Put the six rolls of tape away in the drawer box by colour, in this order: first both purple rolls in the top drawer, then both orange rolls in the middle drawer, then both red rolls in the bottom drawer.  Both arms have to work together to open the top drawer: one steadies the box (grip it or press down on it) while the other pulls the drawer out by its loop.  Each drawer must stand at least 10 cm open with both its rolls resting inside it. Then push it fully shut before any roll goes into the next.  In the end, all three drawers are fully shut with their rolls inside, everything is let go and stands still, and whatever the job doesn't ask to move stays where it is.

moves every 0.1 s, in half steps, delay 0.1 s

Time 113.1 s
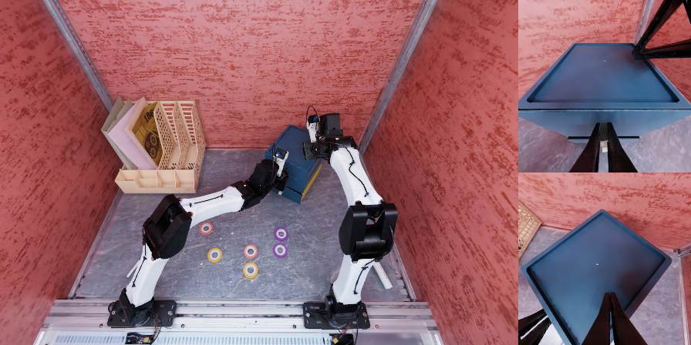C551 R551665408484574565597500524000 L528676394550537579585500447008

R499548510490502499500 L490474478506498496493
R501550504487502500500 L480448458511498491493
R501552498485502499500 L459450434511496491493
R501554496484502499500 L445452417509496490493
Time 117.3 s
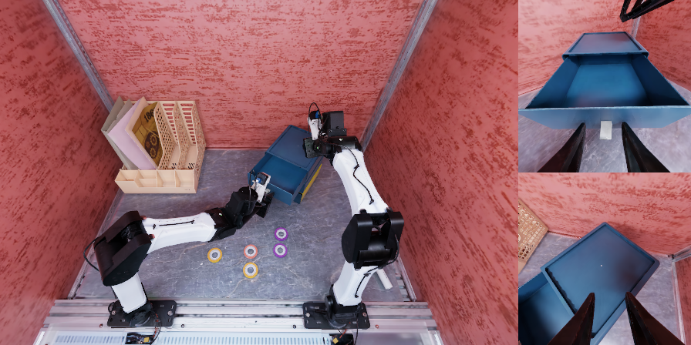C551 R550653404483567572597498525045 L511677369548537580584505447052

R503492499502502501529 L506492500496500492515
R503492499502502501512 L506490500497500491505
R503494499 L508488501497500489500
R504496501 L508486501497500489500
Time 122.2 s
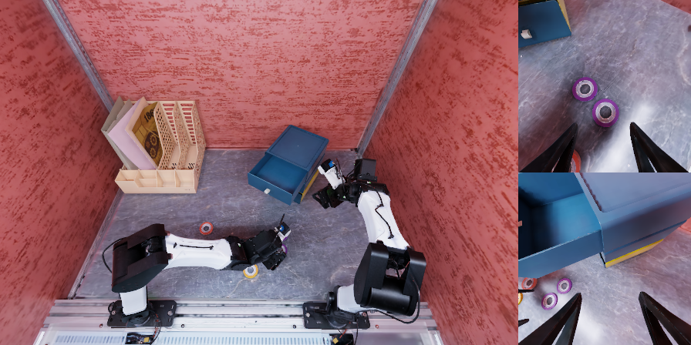C551 R560678371458572555581501559074 L521709330550575544565502424067

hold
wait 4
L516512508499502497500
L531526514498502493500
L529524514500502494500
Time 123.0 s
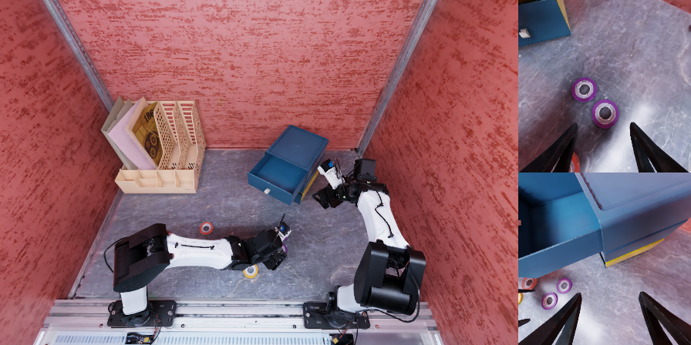C551 R560678371458572555581502559074 L523711331550575544565500424067

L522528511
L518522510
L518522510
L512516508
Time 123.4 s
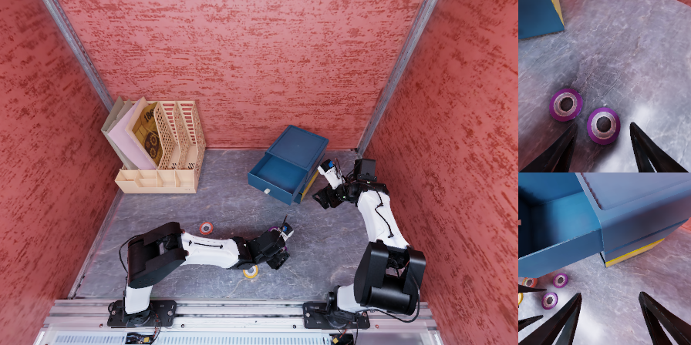C551 R560678371458572555581502559074 L525716332551574544566499425067

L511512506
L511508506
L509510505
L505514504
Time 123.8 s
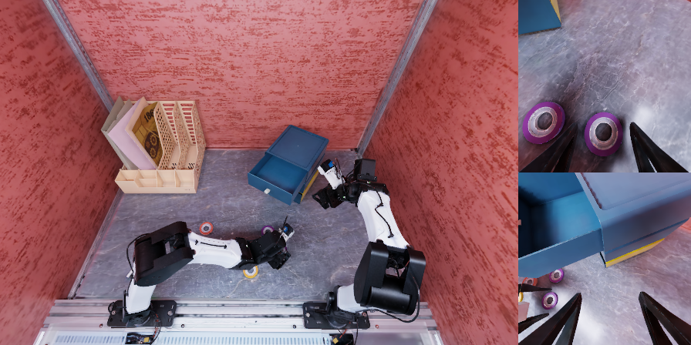C551 R560678371458572555581502559074 L526719333552574544566499425067

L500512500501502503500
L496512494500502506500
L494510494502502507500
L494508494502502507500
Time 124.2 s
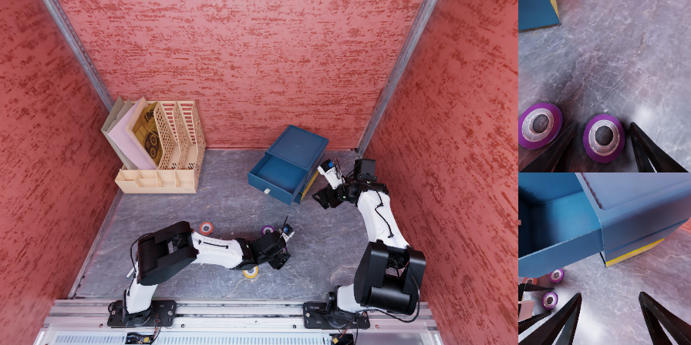C551 R560678371458572555581502559074 L526721334551574544566499425067

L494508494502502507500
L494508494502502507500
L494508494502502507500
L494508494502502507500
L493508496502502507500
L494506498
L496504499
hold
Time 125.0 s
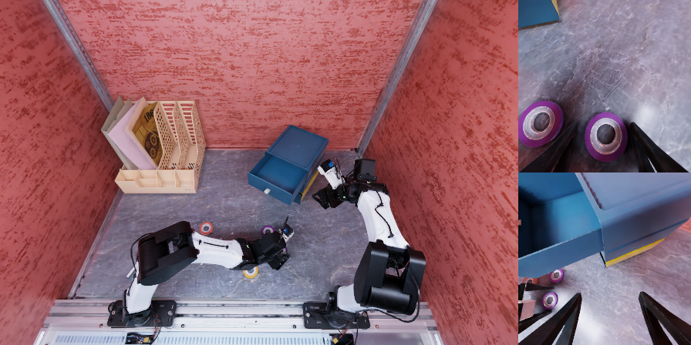C551 R560678371458572555581502559074 L525721334550575544566501425067

hold
hold
L501500498500500500473
L501500498500500500473
L501500498500500500485
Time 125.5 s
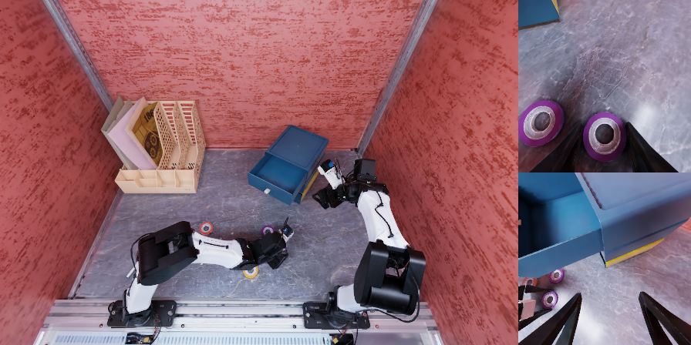C551 R560678371458572555581502559074 L525722334549575544566501425053

L501500498500500500489
L501500498500500500489
L501500498500500500489
L504470499502500492490
L510438501504500487490
L506414502503502484490
L503392503504502482490
L498356512501504477490
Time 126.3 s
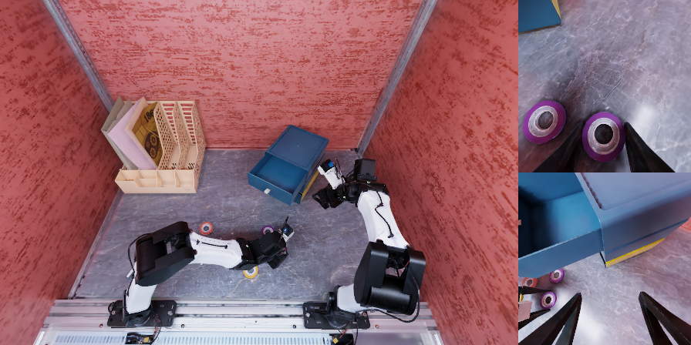C551 R560678371458572555581502559074 L525718333550574545566501425051

L494338517499506477490
L484330522497506478490
L475330525494504479490
L467340523491506482490
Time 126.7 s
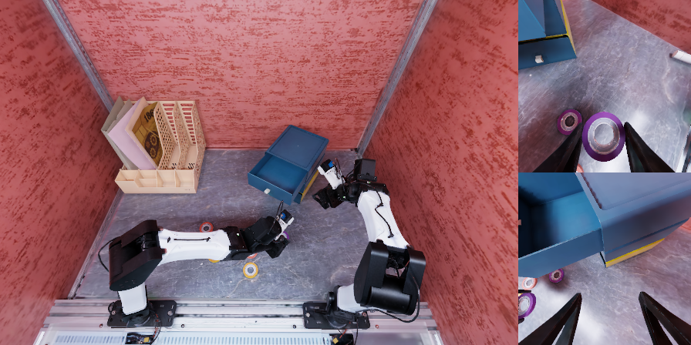C551 R560678371458572555581502559074 L525692337559567545565493424051

L465352518490508486490
L467358523488508486490
L470362526488508486490
L486386548485510489490
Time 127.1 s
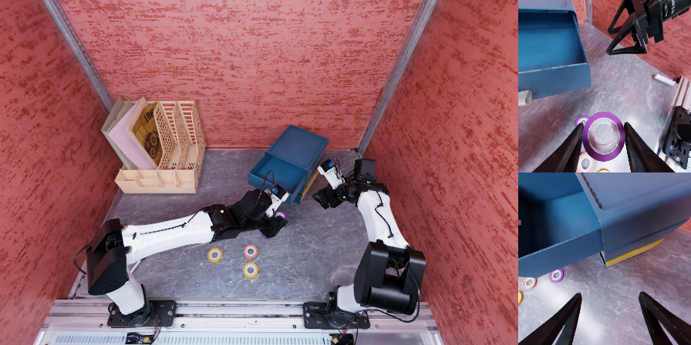C551 R560678371458572555581502559074 L521671344564564543564486425051

L499410567482510490490
L516442594480510491490
L524482607477510494490
L529510611473510498490
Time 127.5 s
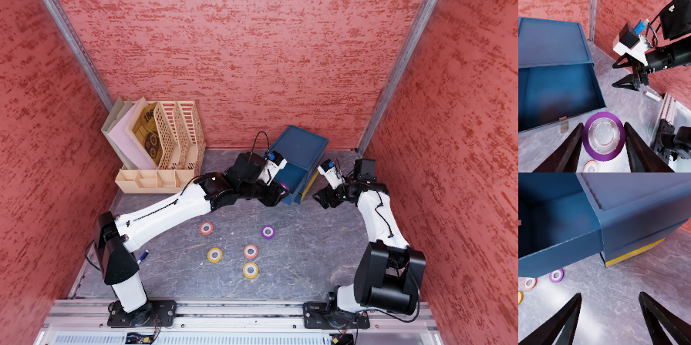C551 R560678371458572555581502559074 L523655359569560541563478426051

L529512611476510496490
L529504592484510492490
L524500573488508492490
L517510537491508495490
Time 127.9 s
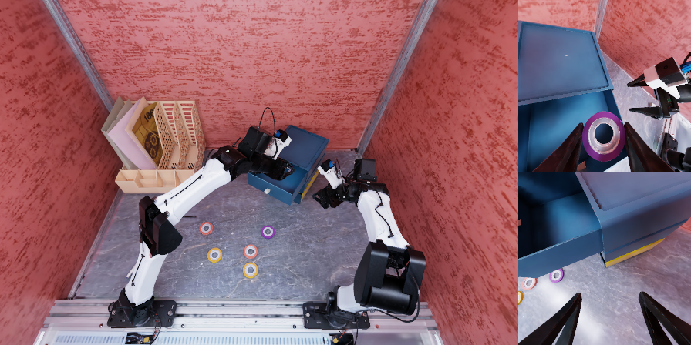C551 R560678371458572555581502559074 L529657380570561536563470428051

L514514515494506498490
L506538500491506503490
L508544502491506503490
L509550505491506503490
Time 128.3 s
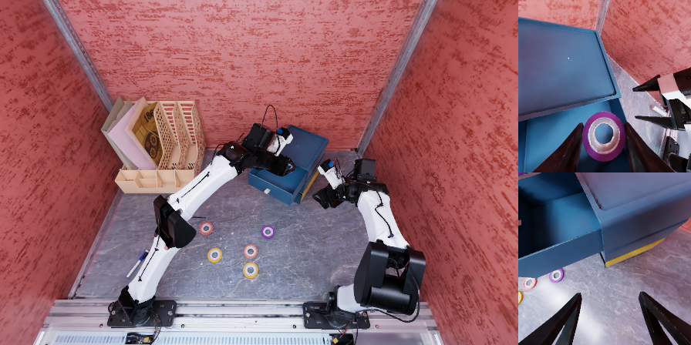C551 R560678371458572555581502559074 L531662385570563533563468429051

L511556506491506503490
L509556505491504503490
L507552504491504503490
L507552504491504501490
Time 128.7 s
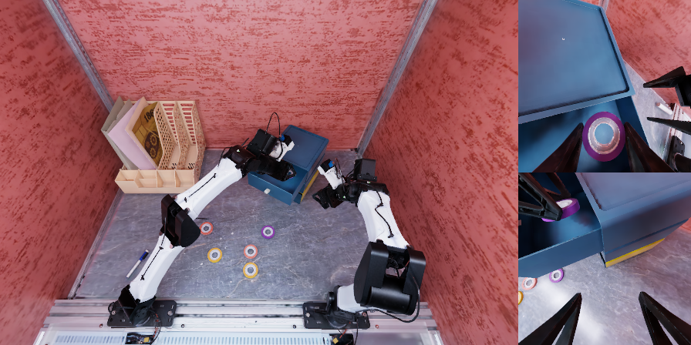C551 R560678371458572555581502559074 L532671385567568530564468430051

L507556504491504503490
L506548502491504501490
L506540502494504500490
L509510499499504497490
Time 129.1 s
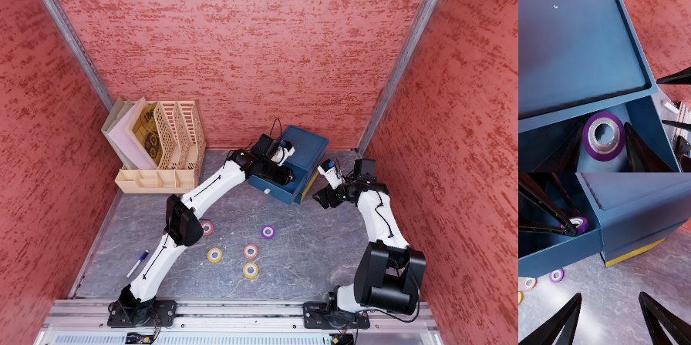C551 R560678371458572555581502559074 L532679386565571527565467431051

L513486498502504492490
L509486497502502494490
L508486501502502494490
L506486502502502494490
L506488502502502494490
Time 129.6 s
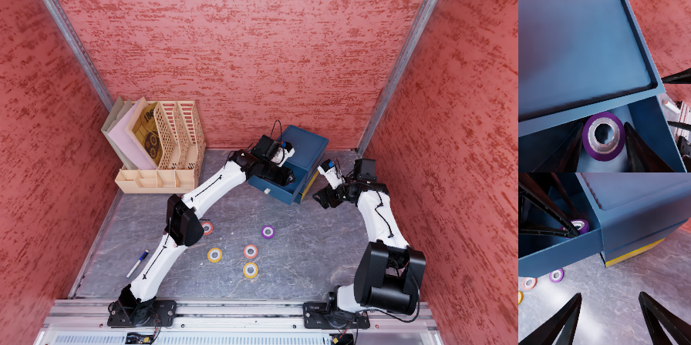C551 R560678371458572555581502559074 L533679386565571528565467431051

L506490502502502494490
L506490502502502494490
L506490502502502494490
L506490500502502494490
L506490500
L504492499
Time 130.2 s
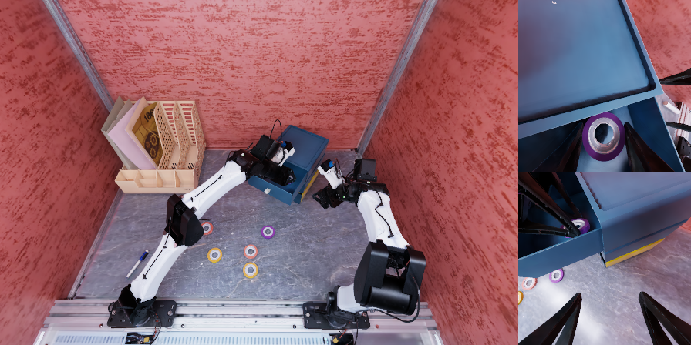C551 R560678371458572555581502559074 L533679386565570528565467431051

L503490499
L503490499
L503488497
L503488497
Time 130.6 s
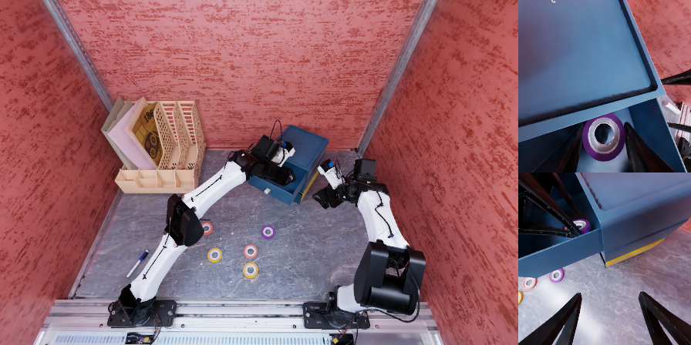C551 R560678371458572555581502559074 L533679386565570528565467431051

L503488499
L503488497499502496514
L503488499501502496509
L503488497499502496506
L499490496
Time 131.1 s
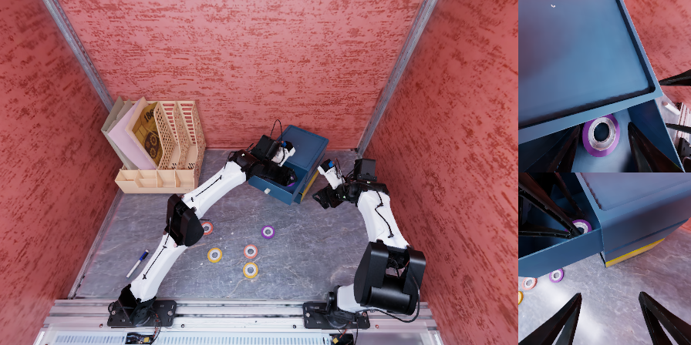C551 R560678371458572555581502559074 L533679387566569528564467431061

L499492496
L499492496
L499492496
L498454493503502490500
L497416491509504484500
L494388485513504481500
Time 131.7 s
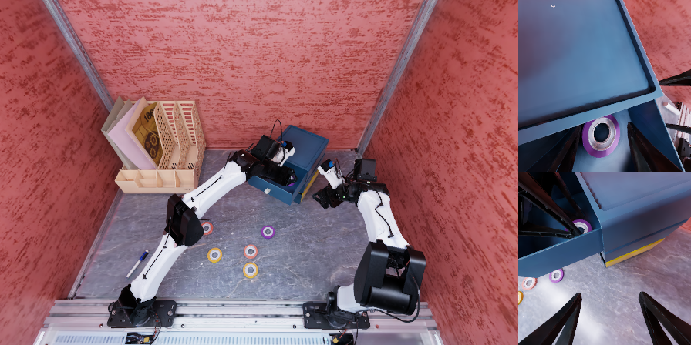C551 R560678371458572555581502559074 L533679386566569528564467431060

L491362482516504478500
R490492484504506499500 L489348482520502477500
R481486468509510497500 L486352479520502477500
R464488436511520497500 L484354478520502477500
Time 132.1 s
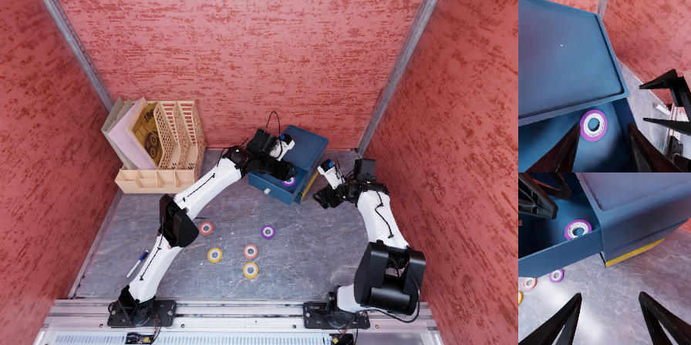C551 R559678369459572556581501559074 L532663385571562532561467428060

R453492411513526500500 L483358480520502477500
R441502409510536503500 L473346485529494476500
R437510416508544507500 L465330486538488473500
R424520435508550509500 L432344469546478475500
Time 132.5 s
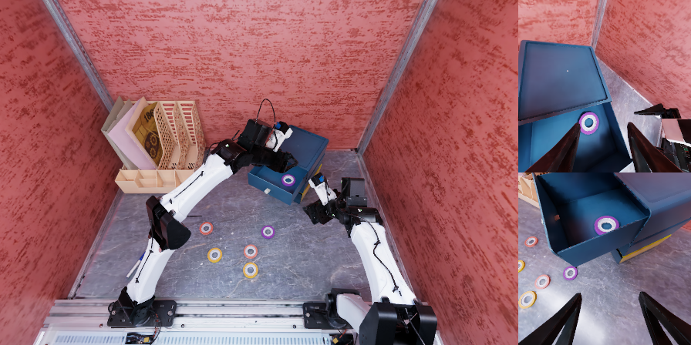C551 R546676353463569563585497553074 L529648383575554539560470426060

R422526449509556511500 L406360452552470475500
R413548471503554509500 L381416438549464485500
R411564490499554508500 L374446442549460491500
R413574520496552507500 L369478449547458497500
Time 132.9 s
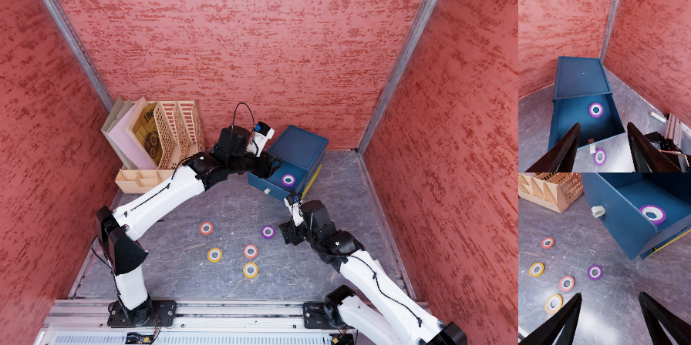C551 R528682341466568565588498547074 L514640372571545554568479429060

R413584541493548508500 L366500454541456503500
R443580559497542510500 L376508455536460506500
R459562569502532513500 L386504456534464505500
R481536553506520513500 L416506468524476504500
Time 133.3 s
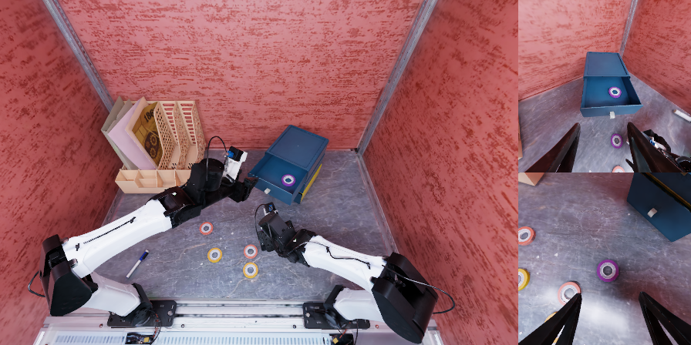C551 R515704343482579559595497532074 L492648360555540574581496442060

R494532530506510506500 L442514479513484504500
R503512516507508504500 L470504494508492502500
R508508509506506502500 L484498499506496500500
R511508506504506501500 L492488499507498498500
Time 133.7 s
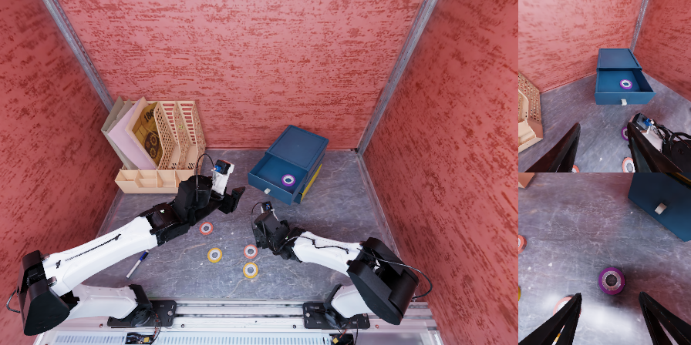C551 R513707347482578560595499530074 L486651357549539578584500446060

R511508504504506501500 L492484499505498497500
R514508502504506501500 L492482499506498496500
R514510502503506499500 L494482500506498496500
R514508502503506499500 L494484498506498496500
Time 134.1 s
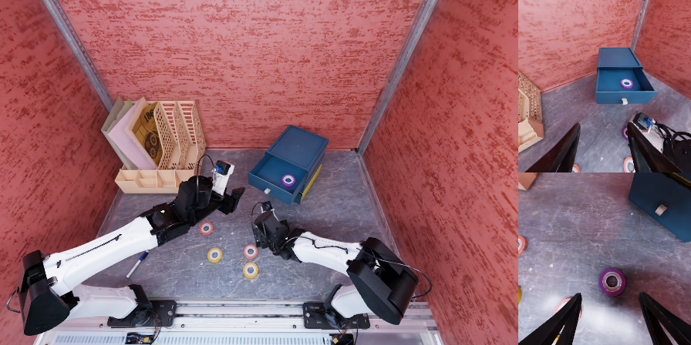C551 R512707347481577560595500530074 L486651357549539578584501446060

R513506504503506499500 L494482498506498496500
R513508504503506499500 L494482498506498496500
R513506504503506499500 L494482498506498496500
R511506504503506499500 L494484498506498496500
R511506504503506499500 L494484498506498496500
R511506504503506499500 L494484498506500496500
R510522516508508502500 L494484498506500496500
R507536530511510504500 L495484496506500496500
R508534528510510503500 L495484496506500496500
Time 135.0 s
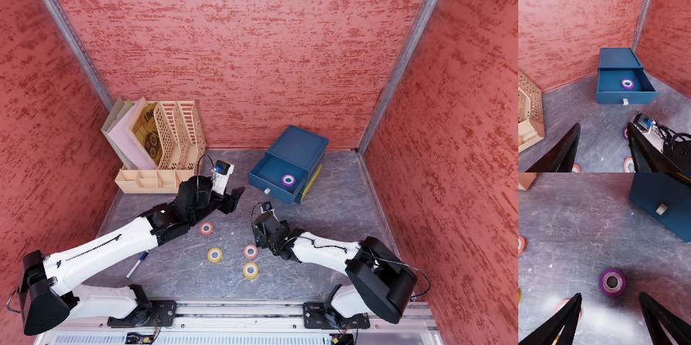C551 R512710348481577561596500530074 L485651358549539578585501447060

R504528527508506502500 L495484496506500496500
R498516525507502504500 L495484496506500496500
R497522522 L495484496506500496500
R499526515501498503500 L496484499
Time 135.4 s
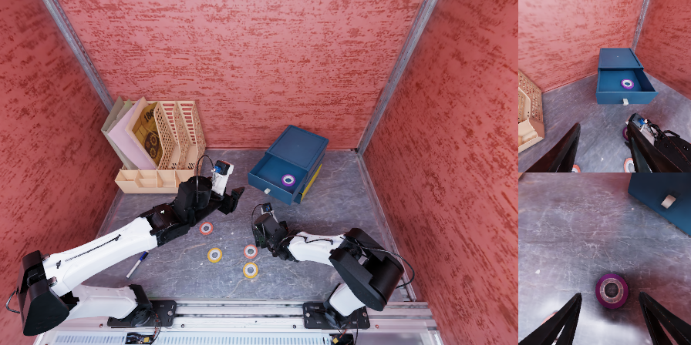C551 R512715351482577562596500528074 L485651357549538579585501447060

R499518510 L498488499
R502514507 L500496500
R504516506
R507522504500500500500
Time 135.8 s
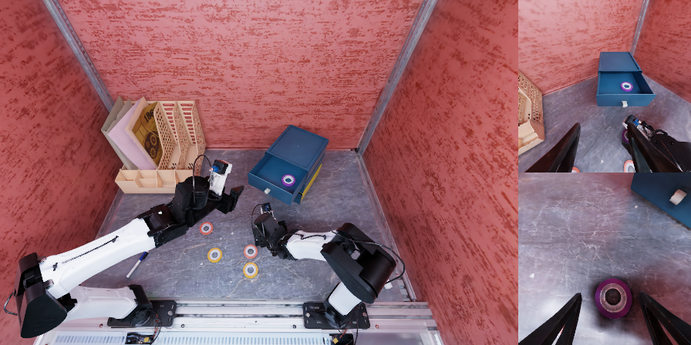C551 R511717352481576562596501528074 L485649357550536579585501447060

R510524503
R508520502
R508514502501502496500
R508510502
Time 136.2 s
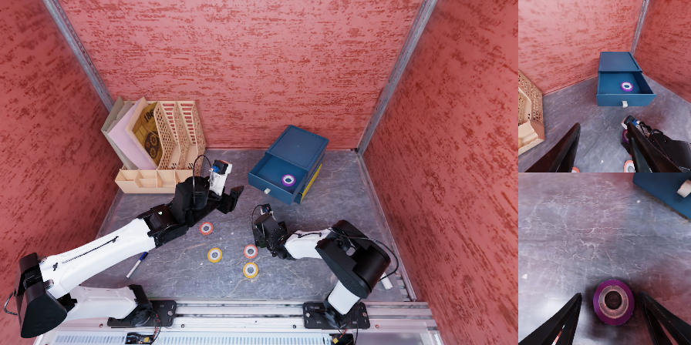C551 R511719352481577561596501528074 L485649357549536579585501447060

R508508502
R508502502
R506500502
R507500504
